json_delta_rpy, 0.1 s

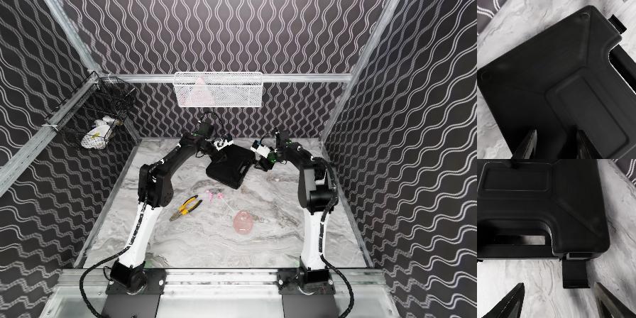R 513 -169 72, 33 57 -75, 89 -46 4, 70. L 544 17 80, 29 -53 -80, -88 -48 0, 41. Camera -56 -62 799, 63 0 -78, 0 -100 0

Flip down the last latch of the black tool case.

{"right": {"position": {"x": -12.1, "y": 4.7, "z": -2.0}, "rotation": {"roll": -0.4, "pitch": -0.1, "yaw": 0.0}, "grip": 0.66}, "left": {"grip": 0.45}}
